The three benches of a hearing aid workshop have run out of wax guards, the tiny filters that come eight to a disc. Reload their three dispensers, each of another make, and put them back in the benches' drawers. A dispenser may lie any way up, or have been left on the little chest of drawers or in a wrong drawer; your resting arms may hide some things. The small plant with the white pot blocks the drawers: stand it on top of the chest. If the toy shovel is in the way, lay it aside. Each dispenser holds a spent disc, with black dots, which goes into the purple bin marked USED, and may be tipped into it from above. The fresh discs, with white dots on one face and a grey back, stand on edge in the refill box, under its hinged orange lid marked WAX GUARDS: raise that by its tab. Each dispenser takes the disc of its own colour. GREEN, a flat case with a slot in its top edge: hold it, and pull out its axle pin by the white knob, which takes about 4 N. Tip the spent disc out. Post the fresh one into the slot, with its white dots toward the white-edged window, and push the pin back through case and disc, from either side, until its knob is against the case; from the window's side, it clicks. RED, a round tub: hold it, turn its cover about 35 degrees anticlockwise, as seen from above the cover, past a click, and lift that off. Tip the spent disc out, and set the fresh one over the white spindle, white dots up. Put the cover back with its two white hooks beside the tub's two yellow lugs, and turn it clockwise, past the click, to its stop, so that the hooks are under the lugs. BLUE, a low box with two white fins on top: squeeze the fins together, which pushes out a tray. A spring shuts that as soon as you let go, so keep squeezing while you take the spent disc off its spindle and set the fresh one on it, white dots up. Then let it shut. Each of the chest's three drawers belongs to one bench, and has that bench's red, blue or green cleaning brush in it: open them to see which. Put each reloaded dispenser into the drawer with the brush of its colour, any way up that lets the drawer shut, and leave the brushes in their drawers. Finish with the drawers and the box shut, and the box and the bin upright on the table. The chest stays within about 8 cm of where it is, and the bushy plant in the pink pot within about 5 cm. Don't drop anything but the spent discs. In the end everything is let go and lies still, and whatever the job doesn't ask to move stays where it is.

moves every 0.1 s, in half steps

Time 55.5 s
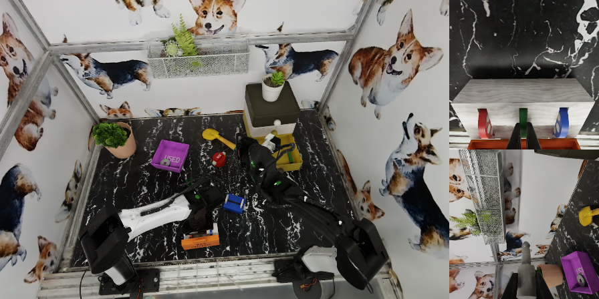C556 R506666378467516593512598487017 L472728312501600491599501515006

L498504496498500502495
L498504496498500502495
L498504496498500502495
L498504496
L498504496
L498504496
L498504496
L498504496
L498504496
L498504496
L498504496
L498504496
L498504496
L498504496
L498504496
L498504496
L490470492
L483438487496500504495
L480418495498500506495
L480400507502500506495
